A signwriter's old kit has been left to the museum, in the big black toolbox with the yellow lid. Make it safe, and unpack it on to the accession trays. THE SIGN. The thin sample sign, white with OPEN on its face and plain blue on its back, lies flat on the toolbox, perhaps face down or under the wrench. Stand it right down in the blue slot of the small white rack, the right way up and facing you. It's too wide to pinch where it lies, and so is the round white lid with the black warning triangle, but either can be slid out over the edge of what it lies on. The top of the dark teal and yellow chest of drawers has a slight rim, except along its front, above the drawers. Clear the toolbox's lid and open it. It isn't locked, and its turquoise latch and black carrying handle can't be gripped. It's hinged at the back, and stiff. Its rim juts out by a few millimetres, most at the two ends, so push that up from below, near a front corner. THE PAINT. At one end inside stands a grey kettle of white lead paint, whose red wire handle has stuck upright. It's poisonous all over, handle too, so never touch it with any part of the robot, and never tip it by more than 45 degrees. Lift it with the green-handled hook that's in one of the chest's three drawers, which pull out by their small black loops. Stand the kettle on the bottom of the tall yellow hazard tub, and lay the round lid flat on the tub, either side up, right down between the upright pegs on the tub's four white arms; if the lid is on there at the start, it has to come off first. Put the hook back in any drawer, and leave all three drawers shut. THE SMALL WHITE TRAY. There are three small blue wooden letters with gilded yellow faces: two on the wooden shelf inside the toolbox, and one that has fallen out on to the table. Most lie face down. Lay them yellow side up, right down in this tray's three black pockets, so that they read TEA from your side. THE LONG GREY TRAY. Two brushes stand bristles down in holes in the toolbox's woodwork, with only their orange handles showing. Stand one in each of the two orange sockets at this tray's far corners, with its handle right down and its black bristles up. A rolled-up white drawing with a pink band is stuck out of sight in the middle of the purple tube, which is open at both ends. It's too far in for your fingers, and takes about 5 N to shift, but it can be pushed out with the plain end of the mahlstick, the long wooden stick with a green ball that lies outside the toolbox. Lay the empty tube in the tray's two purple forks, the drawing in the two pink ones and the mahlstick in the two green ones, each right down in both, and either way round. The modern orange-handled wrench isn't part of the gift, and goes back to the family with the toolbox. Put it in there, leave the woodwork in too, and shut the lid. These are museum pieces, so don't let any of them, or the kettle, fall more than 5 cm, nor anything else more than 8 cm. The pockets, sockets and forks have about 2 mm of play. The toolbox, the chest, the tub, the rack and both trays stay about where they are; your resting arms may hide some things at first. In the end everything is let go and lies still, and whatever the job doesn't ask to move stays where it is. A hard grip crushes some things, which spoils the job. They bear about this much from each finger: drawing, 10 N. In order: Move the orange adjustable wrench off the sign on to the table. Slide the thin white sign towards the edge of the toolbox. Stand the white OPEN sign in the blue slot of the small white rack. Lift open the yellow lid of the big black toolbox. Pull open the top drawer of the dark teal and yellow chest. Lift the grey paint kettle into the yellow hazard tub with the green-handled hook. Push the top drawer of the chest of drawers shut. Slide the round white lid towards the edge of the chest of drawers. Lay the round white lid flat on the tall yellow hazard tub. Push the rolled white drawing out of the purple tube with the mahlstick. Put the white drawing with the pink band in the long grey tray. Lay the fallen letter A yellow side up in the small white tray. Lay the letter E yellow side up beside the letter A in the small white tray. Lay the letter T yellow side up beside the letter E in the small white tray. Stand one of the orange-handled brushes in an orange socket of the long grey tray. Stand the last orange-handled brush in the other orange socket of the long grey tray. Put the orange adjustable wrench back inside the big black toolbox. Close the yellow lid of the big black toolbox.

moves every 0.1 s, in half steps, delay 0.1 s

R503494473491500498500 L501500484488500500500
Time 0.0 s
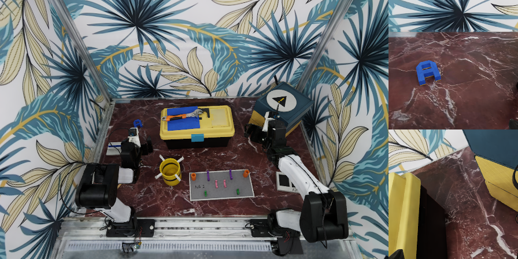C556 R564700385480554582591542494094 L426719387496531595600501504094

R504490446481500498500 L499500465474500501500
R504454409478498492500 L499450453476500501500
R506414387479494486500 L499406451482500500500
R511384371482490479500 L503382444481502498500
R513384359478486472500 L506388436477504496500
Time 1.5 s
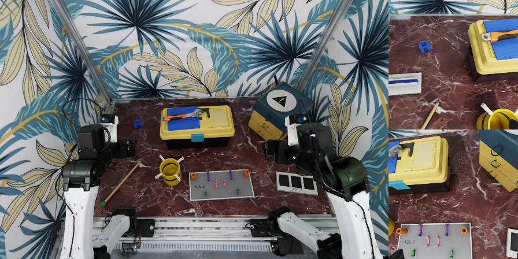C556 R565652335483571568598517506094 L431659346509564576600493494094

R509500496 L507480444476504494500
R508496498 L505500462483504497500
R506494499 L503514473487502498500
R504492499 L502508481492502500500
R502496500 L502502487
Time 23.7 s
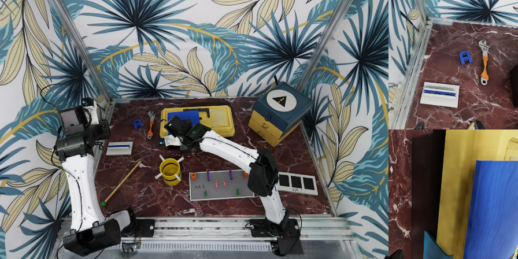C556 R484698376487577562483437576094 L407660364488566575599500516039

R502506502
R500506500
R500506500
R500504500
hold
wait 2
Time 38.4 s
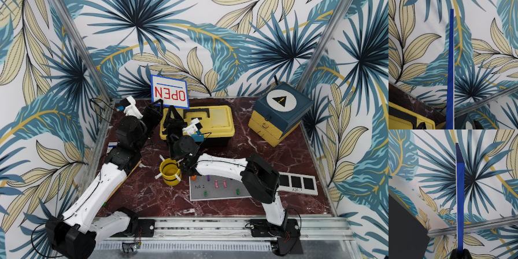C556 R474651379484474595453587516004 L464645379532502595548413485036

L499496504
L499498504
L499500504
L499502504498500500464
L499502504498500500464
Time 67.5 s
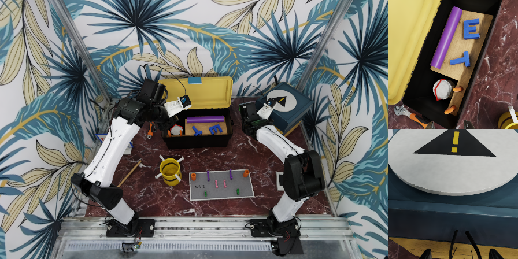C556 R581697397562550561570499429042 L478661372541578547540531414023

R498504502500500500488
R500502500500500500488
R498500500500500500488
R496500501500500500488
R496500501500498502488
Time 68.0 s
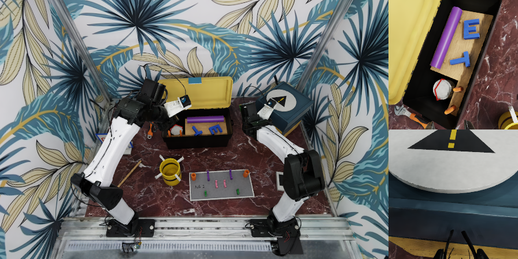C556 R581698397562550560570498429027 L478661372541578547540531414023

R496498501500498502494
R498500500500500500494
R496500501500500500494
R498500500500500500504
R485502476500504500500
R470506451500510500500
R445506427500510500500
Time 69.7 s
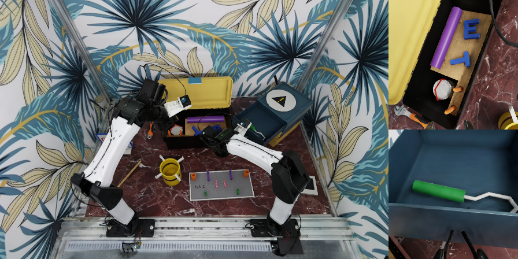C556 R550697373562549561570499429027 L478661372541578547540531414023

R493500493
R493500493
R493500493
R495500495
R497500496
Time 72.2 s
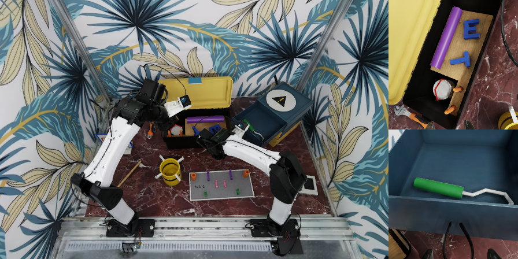C556 R548696370562549561570499429044 L478661372541578547540531414023

R489492486
R487492484494500501500
R488494480490498500500
R485484485481490506500
R482476491474482513500
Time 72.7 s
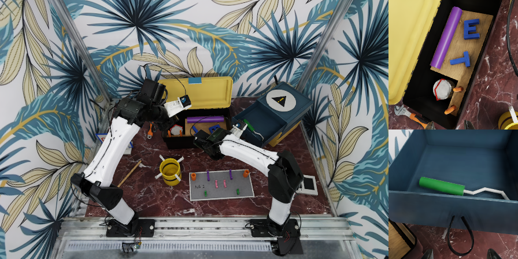C556 R545693368562549561571497430044 L478661372541578547540531414023

R482466500459468520500
R484454503448456527500
R494440520445442531494
R501440535443432532494
R509456547444420525488
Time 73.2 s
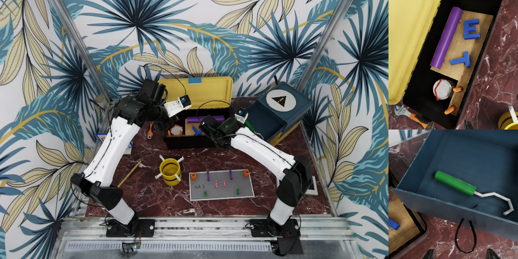C556 R546683371543571556585489448040 L478661372541578547540531414023

R510472553445408523489
R513494555449402520493
R513506557455400519500
R503532555454400517500
R494552550454400515500
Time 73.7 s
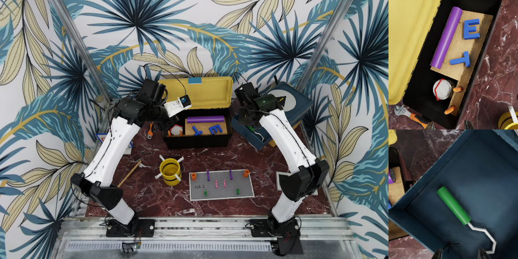C556 R557679382518588544598487487029 L478661372541578547540531414023

R481568540455404519500
R474574534458410523500
R471568530466428523500
R470560532474446523500
R469534518486464521500
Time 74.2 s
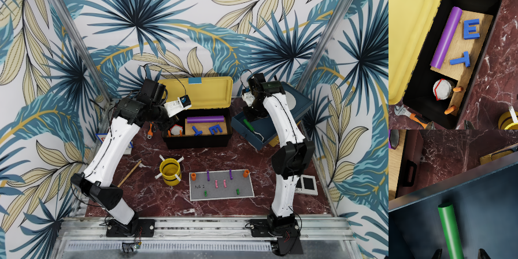C556 R560695393498598518593495537029 L478661372541578547540531414023

R473510507496478519500
R477494498499486516500
R478488500503492516500
R480488502503494516500
R480490504503496516500
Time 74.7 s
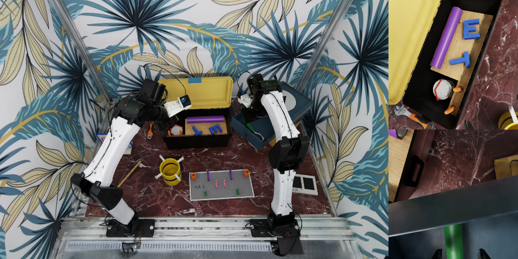C556 R559698393495599513590499544029 L478661372541578547540531414023

R483490505505498515500
R487490505504498511500
R491490506504500507500
R495492503
R498492502
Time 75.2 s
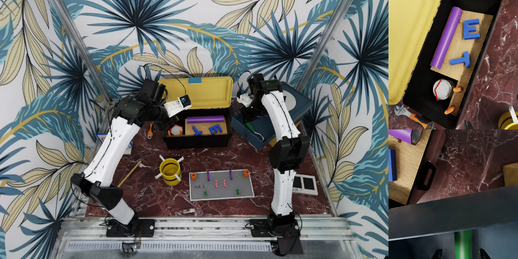C556 R556697394489599513589504546029 L478661372541578547540531414023

R500496502
R502496500
R502496502
R502496500
R502496502
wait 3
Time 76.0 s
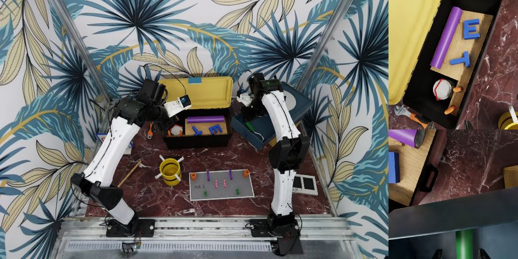C556 R556696394488598514589504546029 L478661372541578547540531414023

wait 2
R502510500502498500500
R505518503504498499500
R506526499
R504524499
R502520502
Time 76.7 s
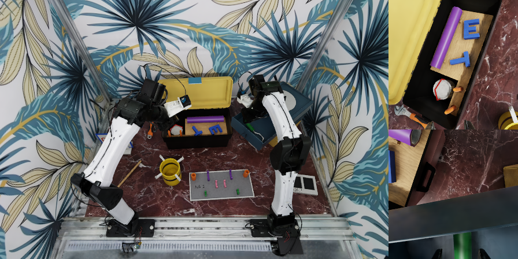C556 R557699394488598514589504545029 L478661372541578547540531414023

R502518502502496500500
R504520497
R505522493
R504518491
R501510496
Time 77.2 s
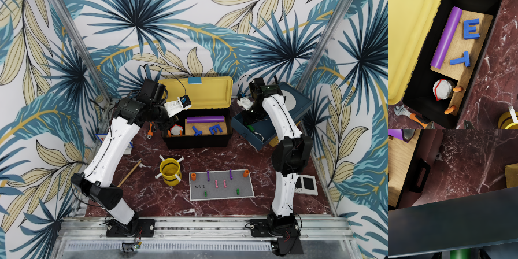C556 R558702393488598515589504546029 L478661372541578547540531414023

R500506498
R500506498
R501506496
R501506494
R501506496
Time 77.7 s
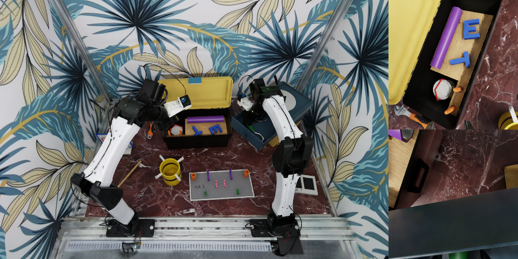C556 R558703393488598515589503546029 L478661372541578547540531414023

R499504496
hold
hold
R500504498496500501471
R500506498496500501471
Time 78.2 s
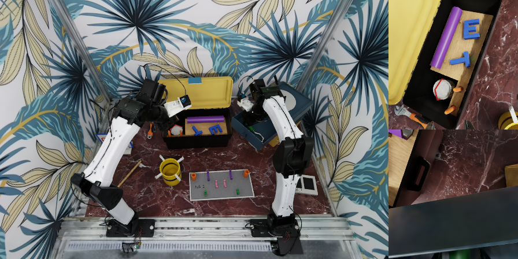C556 R558703393488598516588503547015 L478661372541578547540531414023

R500504498498500500486
R500504498496500501486
R500506498496500501486
R500504498
R498504498
R498504500
R498504502
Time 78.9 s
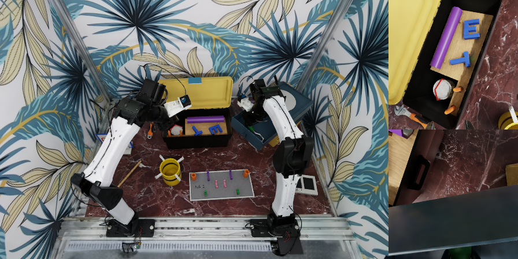C556 R558703393488598515588504547015 L478661372541578547540531414023

R498504502
R499504504
R499504504
R499504504
R498504502
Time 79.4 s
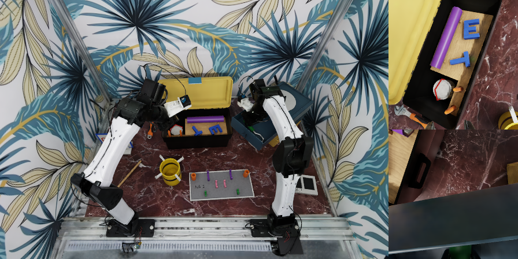C556 R558703392488598514588504547015 L478661372541578547540531414023

R498504502
R502490498499500496490 L501504514513516491500
R505474493 L500508531525534481500
R509458496504502487490 L472538544530546476500
R514444497510502480490 L446550558537550470500
R516436499517502472490 L430570561539554468500
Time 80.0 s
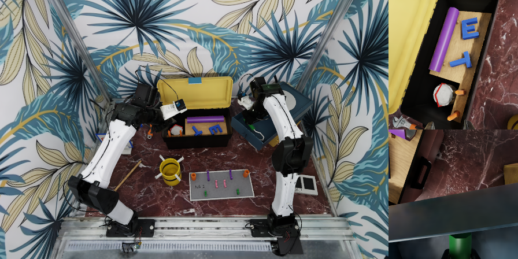C556 R559698394490598517589501546015 L470672377552572545532532411023

R513436495520502466490 L428578559539556468500
R509430492521502463490 L428582557537554468500
R508420490526502464490 L428592559531550469500
R504410491526502477490 L441588550520540476500
R498404488526502489490 L451574542512530479500
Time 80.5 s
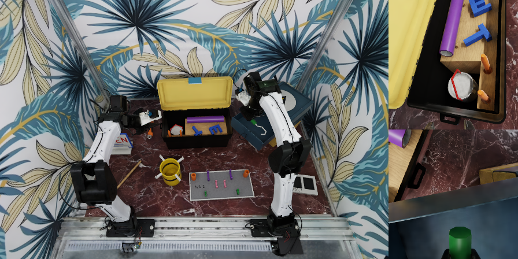C556 R557690394506596526586481548015 L450694390571558540520539410023

R460398485528492509490 L480534520511522484500
R422404479527482525490 L498500509510516488500
R373406478531470541490 L506482501508510490500
R338400485537462552490 L506482501506506491500
R321402503542460559490 L504488499502504491500
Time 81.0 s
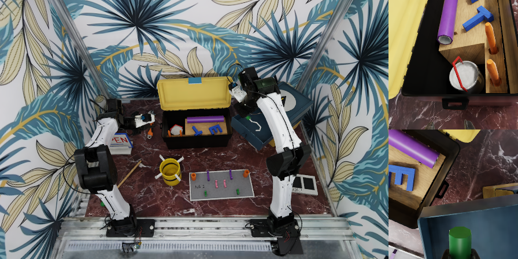C556 R545679393494593537582484555015 L447699392576554537514541410023

R320410515543462563490 L504490497500504492500
R318422528540462568490 L504494497499504494500
R316422536539462574490
R309420536537456582490
R304424531534450587490 L500508498
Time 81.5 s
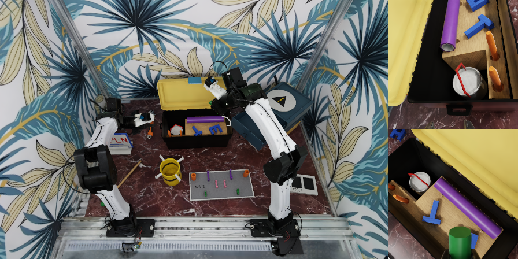C556 R512670396453576545569500572015 L447697392578550536514543411023

R315436524530442588490 L498508498
R325450520527438586490 L498506500
R349462520530438580490
R365466521533440575490
R387466518539450564490
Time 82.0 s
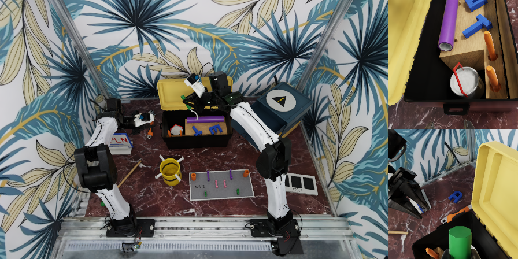C556 R479670404411535528535518592015 L447698392579551535514541410023

R403470517544458557490
R422470516544468546490
R436468515545476540490
R457476511536484529490
R475492509527490523490
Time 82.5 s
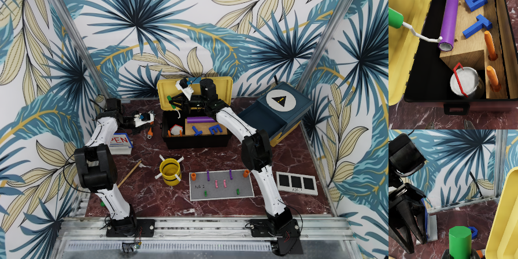C556 R465679410402511514515509599015 L447698392579550535514541410023

R487506507517494515490
R492518510512496510490
R497510507508498509490
R496498503507500507490
R496484499507500507490
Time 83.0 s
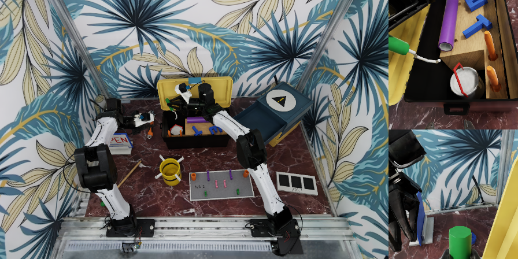C556 R463685412401507511511506599015 L447698392579551535514541410023

R497478496507500507490
R498480498507500507490
R498482498507500505490
R498484498505500505490
R500490498
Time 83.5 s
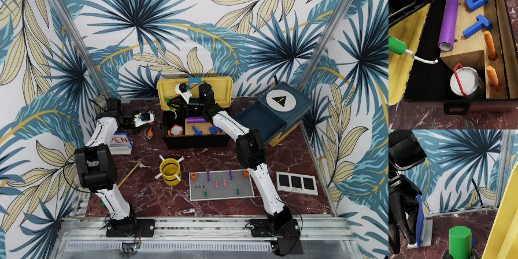C556 R463683412401505511511503599015 L447698392579551535514541410023

R500492500
R502498500
hold
hold
hold
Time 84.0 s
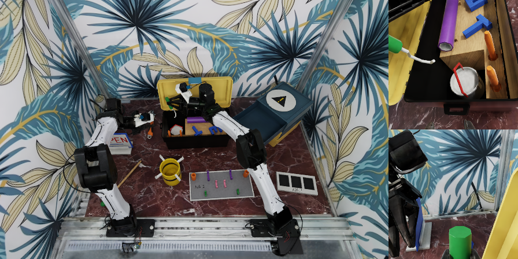C556 R463682412401503511511503599015 L447698392579551535514541410023

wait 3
R500496498
R500494498
R500496500
R502504500
R500514500502502500490
R500524498
R500524500502504502490
R502522502
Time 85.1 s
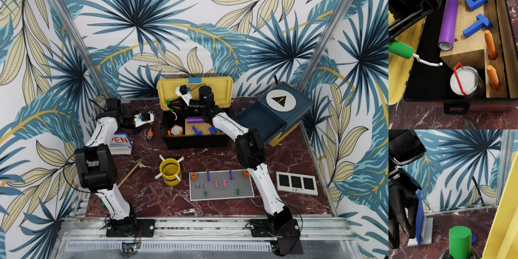C556 R463688411401505511511505599015 L447698392579551535514541410023

R503518504505504503490
R501514504505504503490
R499512504505502503490
R499514504
R499518506
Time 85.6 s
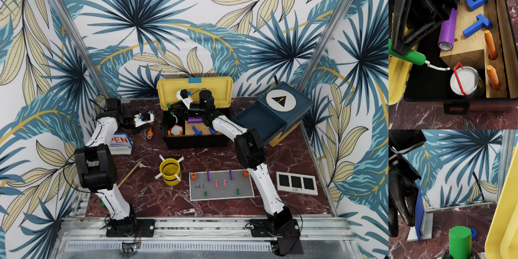C556 R463691411401504511511504599015 L447698392579551535514541410023

R499528506
R499532506
R499538506
R497538507
R497534507
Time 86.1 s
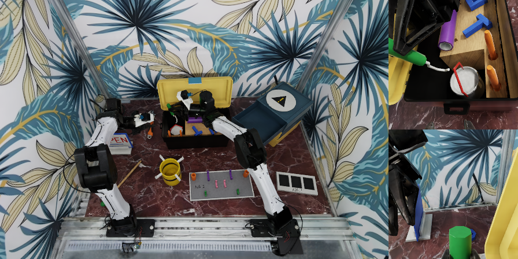C556 R464692410401503511511503599015 L447698392579551535514541410023

R497532507
R497532507
R497532507495502497490
R497532507495502497490
R497530507495502497490
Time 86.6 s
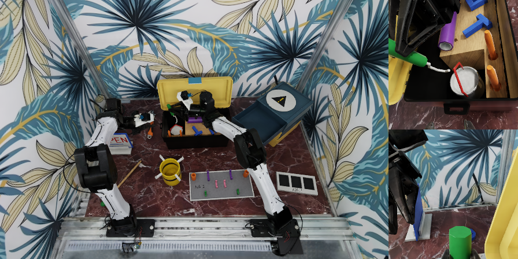C556 R463694411401503511511503599015 L447698392579551535514541410023

R499520504
R499506504
R500496502
R500496502
R500494502
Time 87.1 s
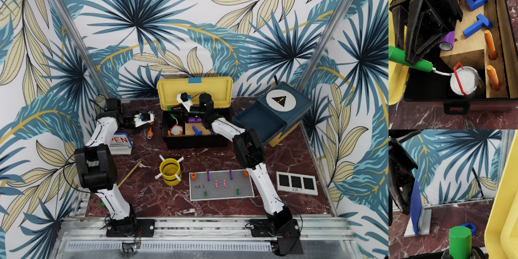C556 R463697411401505512512505599015 L447698392579551535514541410023

R500494500
R500494500
R500496500
R500496500
R500496500
R500496500
R500496500
R500494500
R500494500
R498492490
R496488480502502502490
R495488473
R493478463
